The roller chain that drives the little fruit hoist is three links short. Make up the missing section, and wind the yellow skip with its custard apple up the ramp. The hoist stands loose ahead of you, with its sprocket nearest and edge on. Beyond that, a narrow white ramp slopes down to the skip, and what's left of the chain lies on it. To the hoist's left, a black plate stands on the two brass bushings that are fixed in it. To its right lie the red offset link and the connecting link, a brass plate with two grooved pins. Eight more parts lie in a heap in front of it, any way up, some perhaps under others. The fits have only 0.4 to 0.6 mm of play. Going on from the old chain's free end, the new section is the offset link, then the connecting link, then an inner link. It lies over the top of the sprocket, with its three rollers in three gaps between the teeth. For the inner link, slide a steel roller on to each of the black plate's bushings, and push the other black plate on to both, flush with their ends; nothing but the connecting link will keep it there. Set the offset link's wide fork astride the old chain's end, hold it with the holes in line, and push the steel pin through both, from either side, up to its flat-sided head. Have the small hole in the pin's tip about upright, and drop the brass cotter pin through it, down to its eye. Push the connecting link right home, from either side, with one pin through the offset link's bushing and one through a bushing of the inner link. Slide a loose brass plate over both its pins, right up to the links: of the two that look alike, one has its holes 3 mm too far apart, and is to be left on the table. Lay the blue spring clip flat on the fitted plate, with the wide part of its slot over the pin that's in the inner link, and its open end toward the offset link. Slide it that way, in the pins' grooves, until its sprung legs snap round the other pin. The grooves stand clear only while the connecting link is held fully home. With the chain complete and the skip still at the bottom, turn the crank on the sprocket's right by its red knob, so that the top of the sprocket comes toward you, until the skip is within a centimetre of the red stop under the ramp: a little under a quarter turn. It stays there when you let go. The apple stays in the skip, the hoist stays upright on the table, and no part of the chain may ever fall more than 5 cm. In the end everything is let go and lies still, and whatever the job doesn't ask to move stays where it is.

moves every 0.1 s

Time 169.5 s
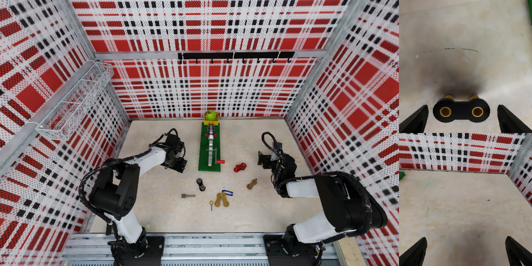C550 R587678364507535593600493495094 L463694351511596526593500463082

L496511494
L496508494
L496507494
L496507493
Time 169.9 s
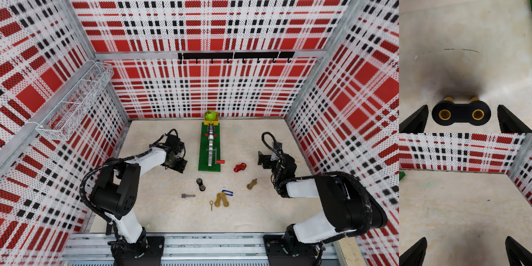C550 R587678364507535593600493495094 L463695351511596526593500463082

L496507493
L496506494
L497503497
L499501499
